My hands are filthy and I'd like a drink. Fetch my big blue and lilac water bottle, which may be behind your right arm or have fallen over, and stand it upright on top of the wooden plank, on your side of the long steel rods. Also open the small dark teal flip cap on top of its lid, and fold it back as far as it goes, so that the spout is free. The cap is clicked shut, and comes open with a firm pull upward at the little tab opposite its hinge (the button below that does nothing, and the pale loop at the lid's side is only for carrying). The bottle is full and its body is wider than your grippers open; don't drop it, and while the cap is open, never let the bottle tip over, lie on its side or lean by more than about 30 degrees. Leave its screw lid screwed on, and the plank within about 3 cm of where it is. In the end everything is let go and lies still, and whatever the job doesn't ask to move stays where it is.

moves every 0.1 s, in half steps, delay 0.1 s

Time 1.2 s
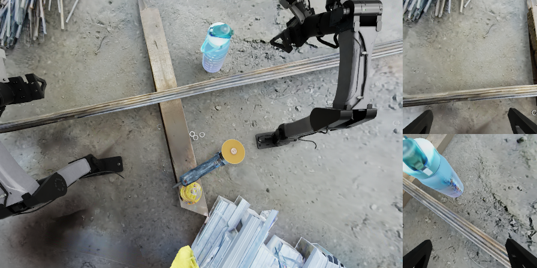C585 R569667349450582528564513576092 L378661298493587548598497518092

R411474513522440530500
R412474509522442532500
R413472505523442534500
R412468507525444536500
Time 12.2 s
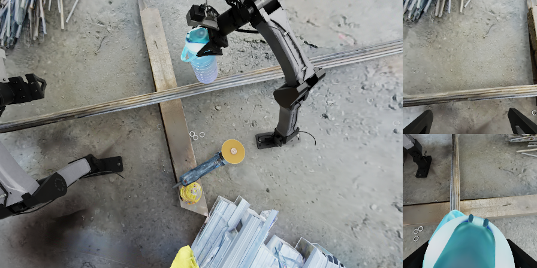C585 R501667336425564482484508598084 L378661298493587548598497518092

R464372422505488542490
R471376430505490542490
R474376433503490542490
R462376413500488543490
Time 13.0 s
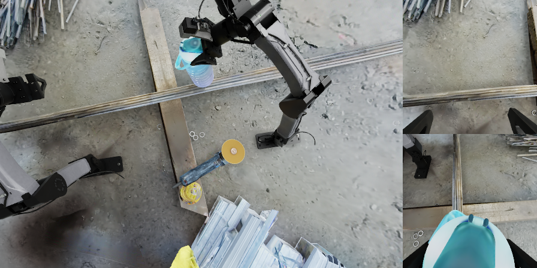C585 R496665328425564485484504599084 L378661298493587548598497518092

R461384401497486540490
R463384410495486542490
R469384419493486541490
R466386406491486541490
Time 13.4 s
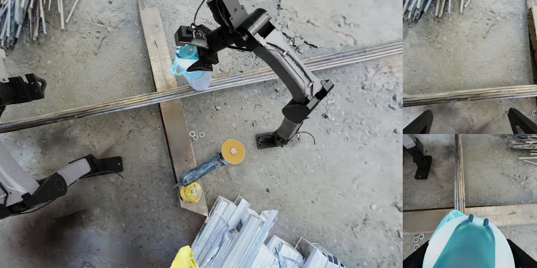C585 R492665322425564486483501599084 L378661298493587548598497518092

R462388389491486539490
R466388396491484539490
R469388409489484541490
R468388405487484540490
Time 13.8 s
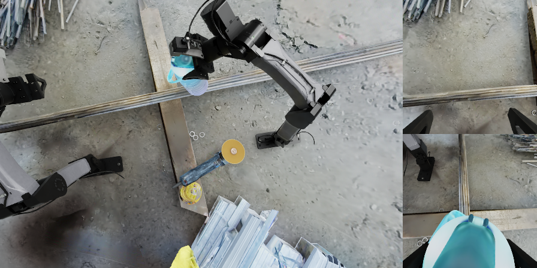C585 R489664314425564485482501598084 L378661298493587548598497518092

R479390421489488539490
R469392403491488539490
R471392409489486539490
R463394393489486539490
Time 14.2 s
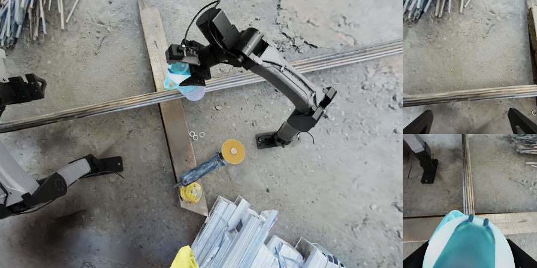C585 R487664309425565487482498598084 L378661298493587548598497518092

R468394407485484540490
R469396409487486538490
R463400399485486538490
R457402392487488538490
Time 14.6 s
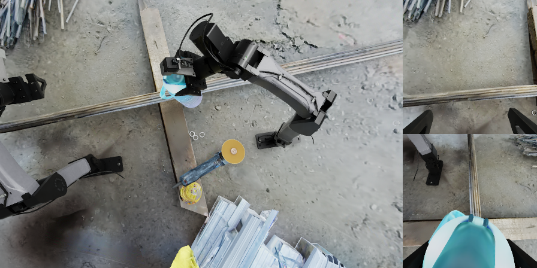C585 R483665302425564486480499598084 L378661298493587548598497518092

R456402394487488538490
R459410402483488539490
R463406426488492542490
R467408447490494543490
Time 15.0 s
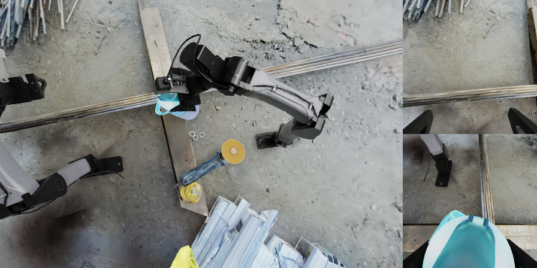C585 R480667291426565482477501597084 L378661298493587548598497518092

R465412445489492541490
R462416442489490541490
R462420442487490538490
R466426443485488538490
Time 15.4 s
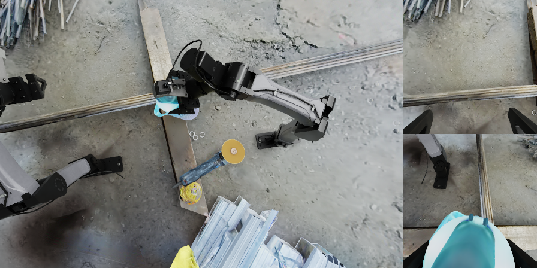C585 R479667289424564485479498598084 L378661298493587548598497518092

R466430443484488535490
R468434443484488533490
R470436444483488531490
R473436447483488531490
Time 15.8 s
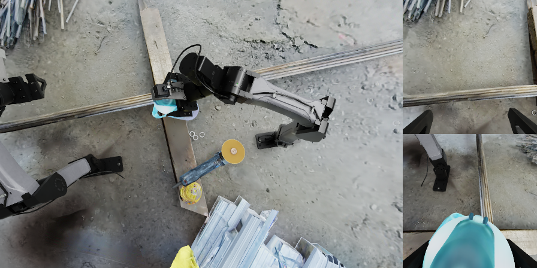C585 R477667287422561486479496598084 L378661298493587548598497518092

R479436450481490529490
R480436452482490527490
R482436453482490527490
R482436453482490527490
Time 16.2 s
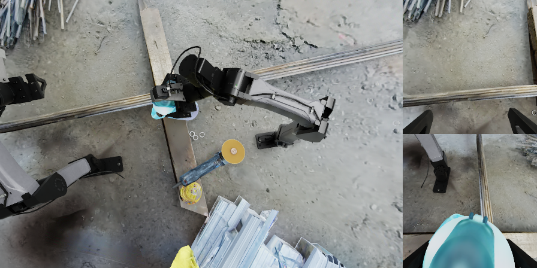C585 R476667287422561486478495598084 L378661298493587548598497518092

R482436453482490527490
R482436455480490524490
R483438459480490524490
R486438462481490522490
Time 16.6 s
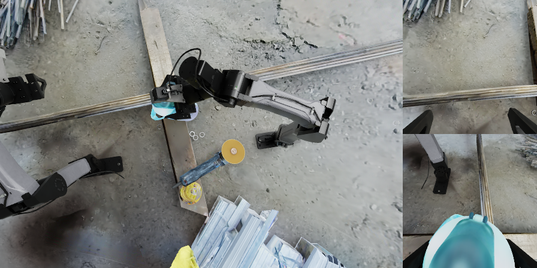C585 R476667285421559485479496598084 L378661298493587548598497518092

R487440475487490522490
R492444492495494521490
R491446514507500522490
R489450541519506523490
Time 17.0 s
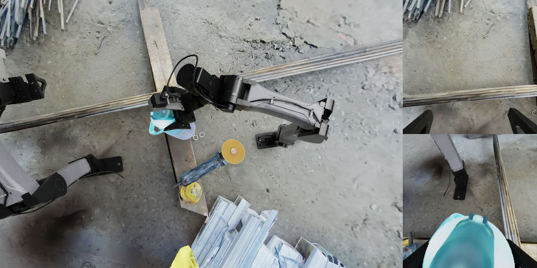C585 R475665274423555468471514595084 L378661298493587548598497518092

R489454549524510522490
R489456547524510520490
R490460535520508519490
R494462519515504516490
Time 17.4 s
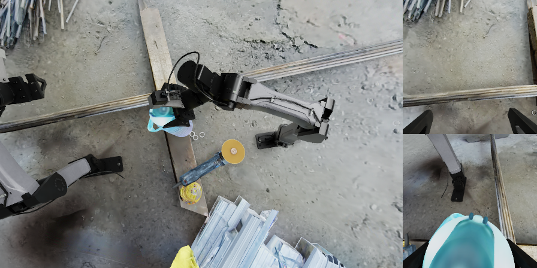C585 R474664279420554474474507596084 L378661298493587548598497518092

R497466503509500512490
R499470494504498509490
R502474492501498506490
R499480494
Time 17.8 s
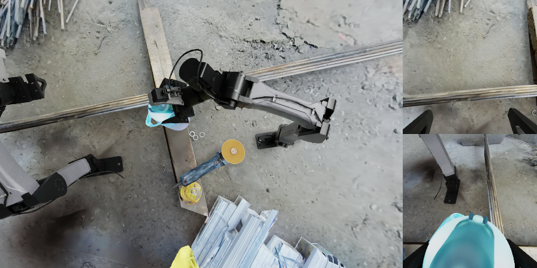C585 R474662281418552477474502597084 L378661298493587548598497518092

R498484498
R497488497
R498490500
R498494500
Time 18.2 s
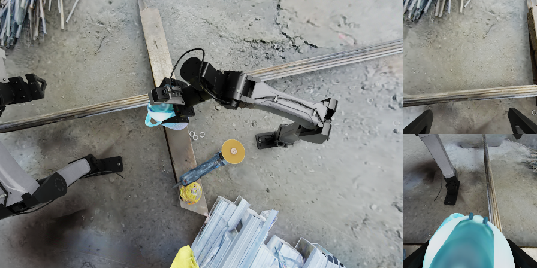C585 R474660281417551477474502597084 L378661298493587548598497518092

hold
hold
R498504498
R498504498
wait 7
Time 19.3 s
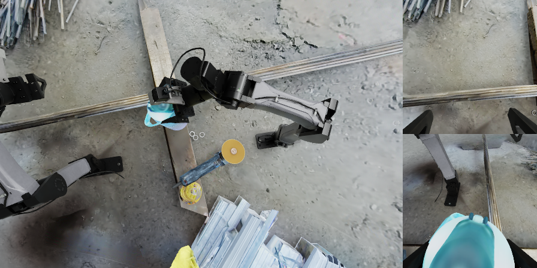C585 R474659281417550477474502597084 L378661298493587548598497518092

R502516500499500506490
R503530503497500512490
R506542501497500514490
R502544500497500512490
R499530506498502510490
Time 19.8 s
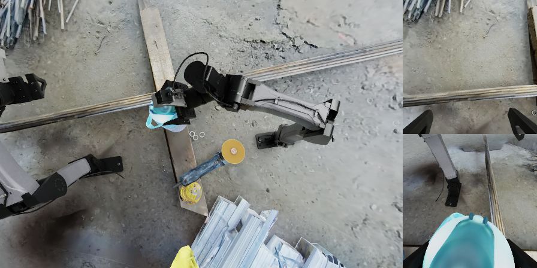C585 R475664279416548475473502596084 L378661298493587548598497518092

R494516507500502510490
R495520505500502508490
R495526503
R495528503
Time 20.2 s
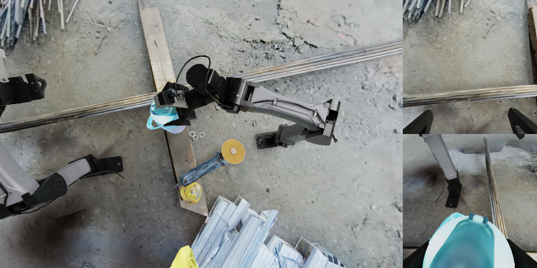C585 R475666279414544475474503596084 L378661298493587548598497518092

R494532501
R492538498
R490540498
R491540502
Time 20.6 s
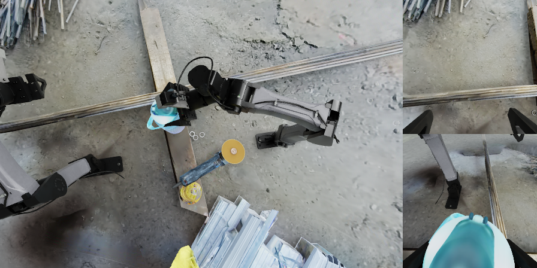C585 R475665279413543475474502596084 L378661298493587548598497518092

R491540504
R491540504
R491540502
R491540502
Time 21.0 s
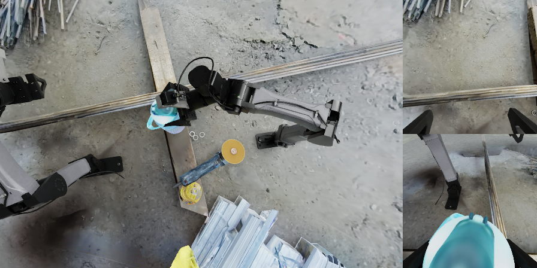C585 R475665279413542476474502597084 L378661298493587548598497518092

R491540502
R491538504501502494490
R493538505502502492490
R495538505502502490490
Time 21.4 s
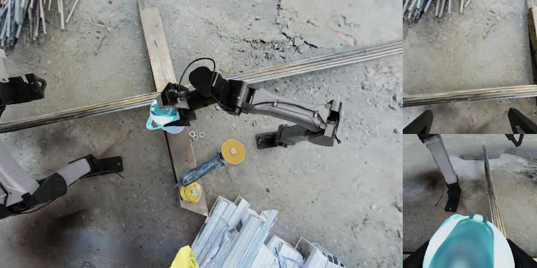C585 R475665279411539475474501596084 L378661298493587548598497518092

R495538505502502490490
R497538505502502490490
R497536505502502490490
R499536506501502488490
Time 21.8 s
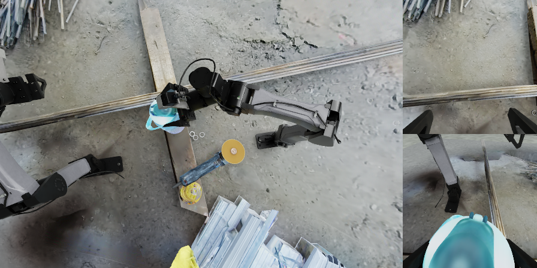C585 R474665279411538475473501596084 L378661298493587548598497518092

R499536506501502488490
R499534506501502488490
R499534506501502488490
R499534506500502490490
R501534506500502490490
R501532504500502490490
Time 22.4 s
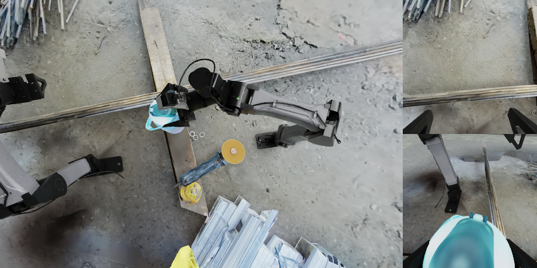C585 R474665278411538475473500596084 L378661298493587548598497518092

R503532505501502488490
R503532507501502488490
R503532505501502488490
R505532505501502488490
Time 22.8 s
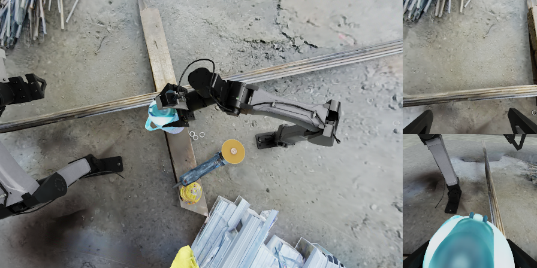C585 R474665278411537475473500596084 L378661298493587548598497518092

R505532505501502488490
R505532505501502488490
R505532505501502488490
R510530509501502488490
R516530510501502488490
R518530510501504488490
R523530509499502487490
R529528509499502487490
R529528509499502487490
R529528509499504487490
R529528509499504487490
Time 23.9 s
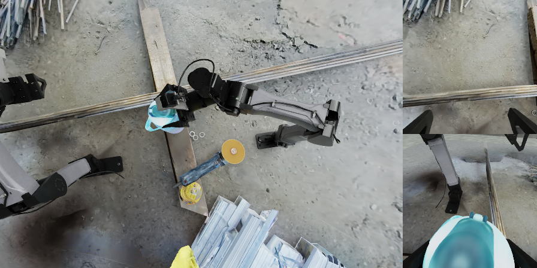C585 R474665278411537474471499596084 L378661298493587548598497518092

R528528511499504487490
R526528510499504487490
R526528510499504487490
R524528510497504487490
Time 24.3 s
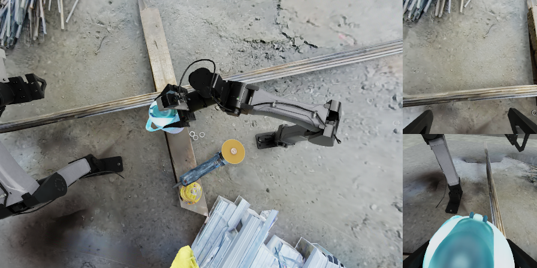C585 R474665278411537473471499596084 L378661298493587548598497518092

R520528511497506485490
R516528510497506485490
R515526507497506485490
R513524507499504487490
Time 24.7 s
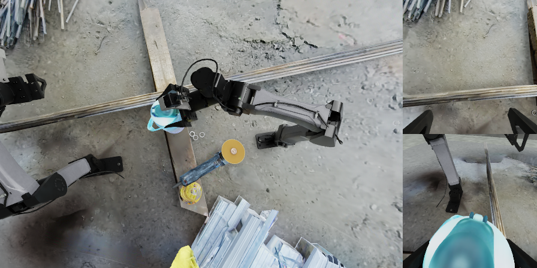C585 R476665278411537473471499596084 L378661298493587548598497518092

R511524507499504487490
R507522506498504489490
R503520505498504491490
R501520504498504491490
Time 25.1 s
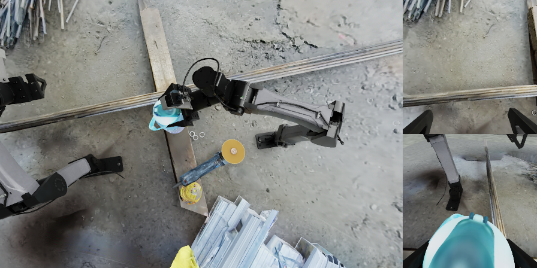C585 R477666278411538474471499596084 L378661298493587548598497518092

R499520504498504491490
R499518504497504493490
R499518504497504493490
R499518504497504493490
R499518504497504493490
R497518503497504493490
R498518502497504493490
R497518503497504493490
R498518502497502493490
R497514503497502493514
R498510502497502493508
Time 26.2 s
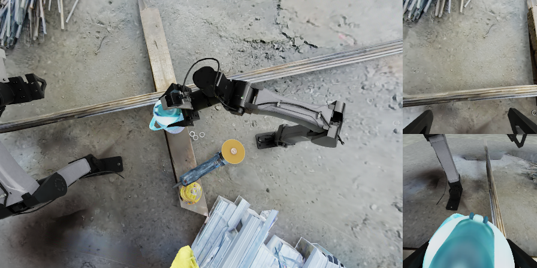C585 R477666279412539474471500596084 L378661298493587548598497518092

R498502502497502493508
R490478490
R488464489495498503500
R486448489492496506500
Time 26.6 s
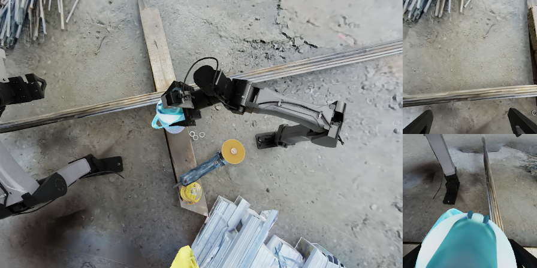C585 R479669281414546478475499597091 L378661298493587548598497518092

R488432489493496511500
R492414488493494515500
R518404494494494519500
R539392501494492525500
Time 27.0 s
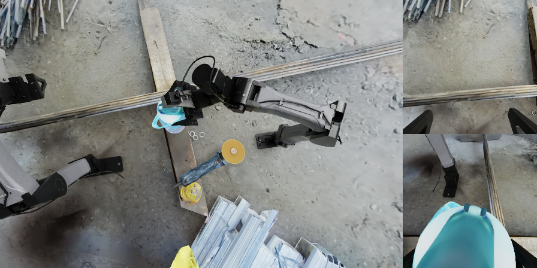C585 R482670282418554479477502597091 L378661298493587548598497518092

R553386502493492529500
R558378489495498538500
R550382470497502542500
R536388457496502544500
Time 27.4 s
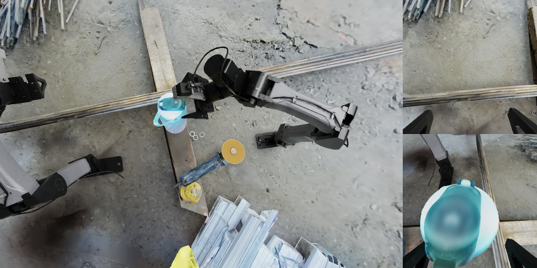C585 R491668287419556485483502598091 L378661298493587548598497518092

R520388459494502546500
R501388461492498545500
R490386461493502548500
R487382458493502550500
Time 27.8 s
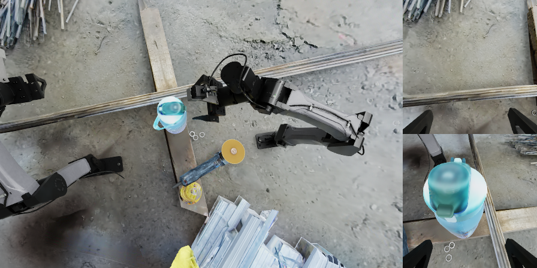C585 R500669287418557494492499600091 L378661298493587548598497518092

R488378454494504554500
R486372454493504556500
R482370455495508558500
R480368452495512558500
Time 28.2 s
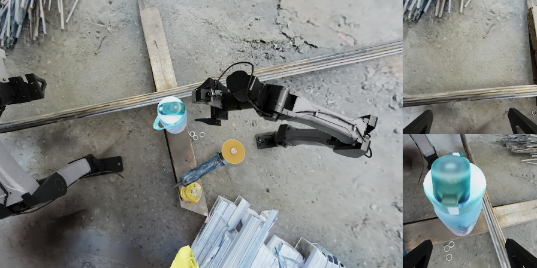C585 R502669286417556501500497600091 L378661298493587548598497518092

R475372455493506558500
R473370463491500555500
R472372469490494555500
R471376465488490553500
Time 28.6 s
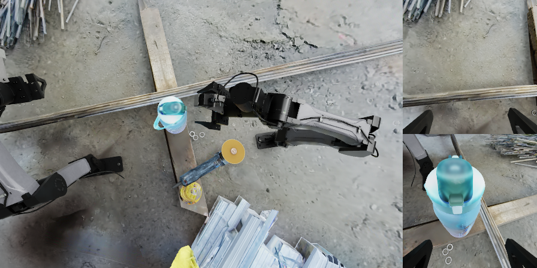C585 R503668285416554511509494599091 L378661298493587548598497518092

R470376460488486553500
R471378456488484553500
R472384459491484549500
R473396465492484543500
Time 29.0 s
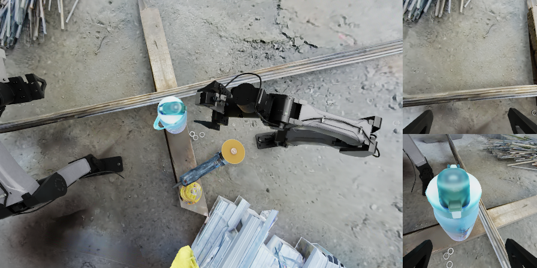C585 R503663283413548511510497599091 L378661298493587548598497518092

R473416473494486536500
R475432484498488528500
R480446489501492523500
R485460495502494517500
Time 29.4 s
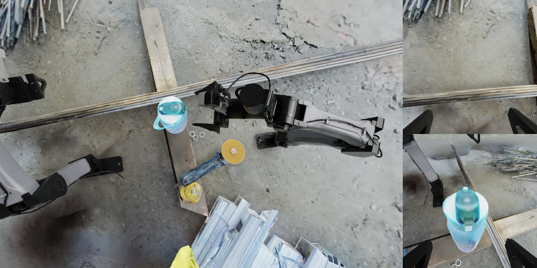C585 R501656280408538505506501600091 L378661298493587548598497518092

R490476500504496511500
R494488501503498505500
R495496503
R497502505
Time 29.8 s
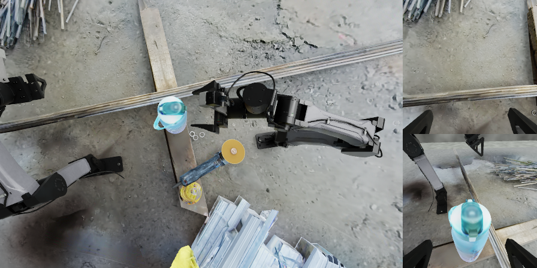C585 R499652280406533503504501600091 L378661298493587548598497518092

R499508506
R499512504
R499512504
R499512504
R499510504
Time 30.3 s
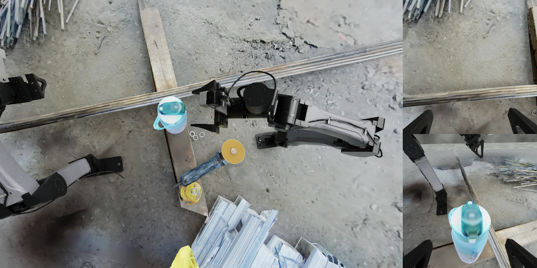C585 R499651280406533503504501600091 L378661298493587548598497518092

R501508504
R502506502
R502506502
R502506500
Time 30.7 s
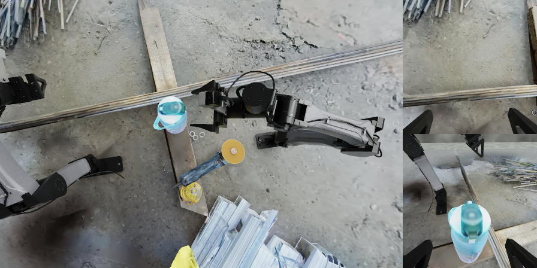C585 R499652280406533503503500600091 L378661298493587548598497518092

R484518507497496503466
R471528512494490507466
R467530511494488509482
R464528506494490507500
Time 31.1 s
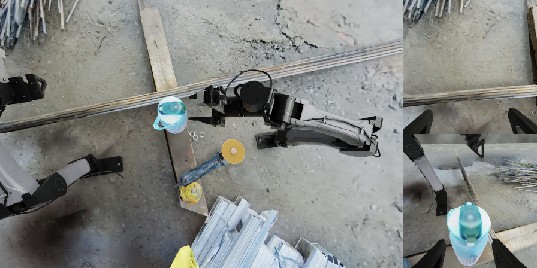C585 R496655282405532501502502600058 L378661298493587548598497518092

R466512496496492507500
R467504492498494508500
R471504493499496506500
R477502493499496506500
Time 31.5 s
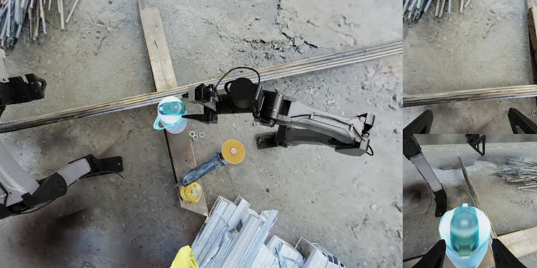C585 R492657283405531500501502600058 L378661298493587548598497518092

R479498491
R479498491
R477498491
R477498491
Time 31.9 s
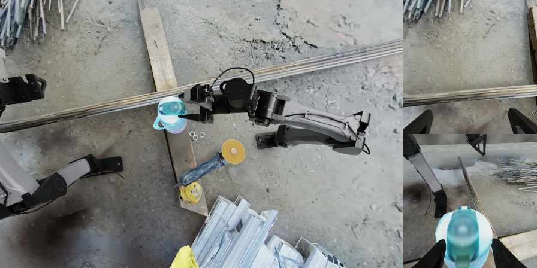C585 R489659283405531499500502600058 L378661298493587548598497518092

R483492492
R489492495
R493492496
R493492496
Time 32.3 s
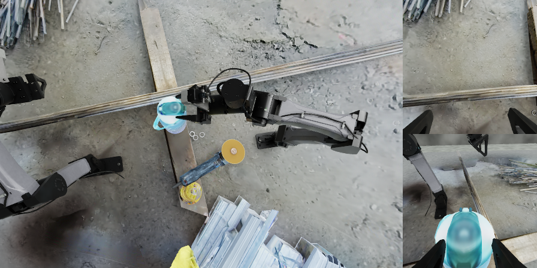C585 R487659282405530498499502600058 L378661298493587548598497518092

R493492496
R493492496
R495494497
R498494498
R498494498
R500494498
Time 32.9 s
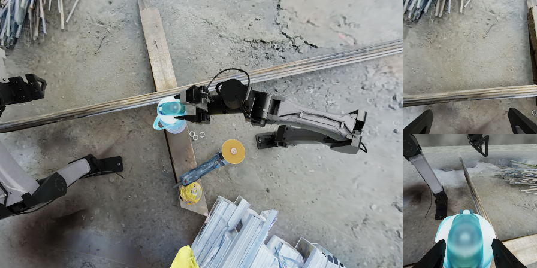C585 R487659282405530498499503600058 L378661298493587548598497518092

R500494498
R500496500
R500496500
hold
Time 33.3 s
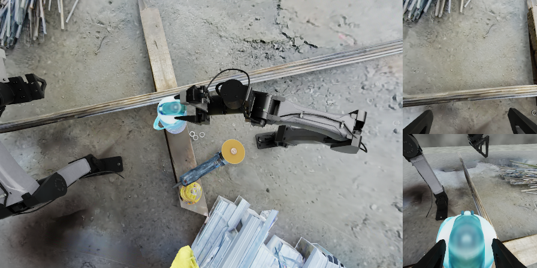C585 R487659282404529498499503600058 L378661298493587548598497518092

hold
R502498500500500500460
R502498500500500500460
R502500500500500500460
R502500502500502500463
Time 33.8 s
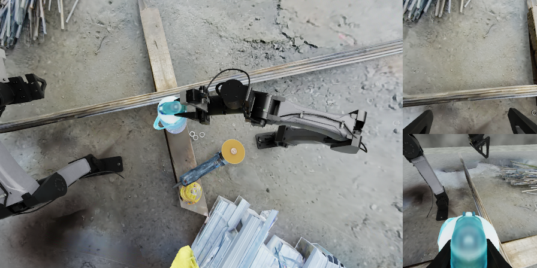C585 R487658281404529497498503600037 L378661298493587548598497518092

R502500500500502500463
R502500502500502500463
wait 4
R500496502501500488490
R500490502499500475490
R500486502500500465490
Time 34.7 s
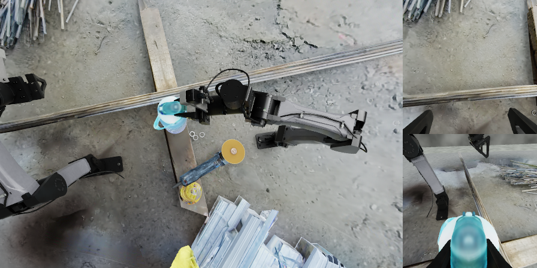C585 R486658281405531497498503600037 L378661298493587548598497518092

R502486500501500461490
R503488497503498460490
R499488496503496462490
R499494496504494474490
